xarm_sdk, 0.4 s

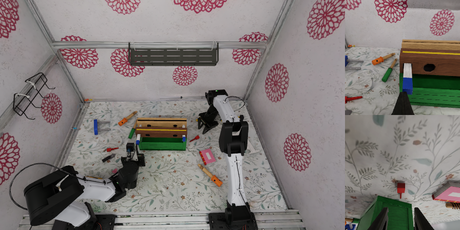R 445 -224 69, -16 29 -94, -86 -51 -1, 37. L 302 126 139, 99 0 -14, 0 -100 0, 0. Camera -117 -51 881, 64 0 -77, -1 -100 -1
right.set_servo_cartesian([445.1, -223.5, 68.5, -179.2, 19.4, -59.4])
right.set_gripper_position(347)
left.set_servo_cartesian([301.6, 125.9, 139.0, -178.8, -82.0, -1.3])
left.set_gripper_position(0)

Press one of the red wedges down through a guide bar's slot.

right.set_servo_cartesian([445.0, -223.6, 68.4, -179.3, 19.4, -59.4])
right.set_gripper_position(337)
left.set_servo_cartesian([318.1, 115.7, 151.1, -192.7, -83.3, 10.6])
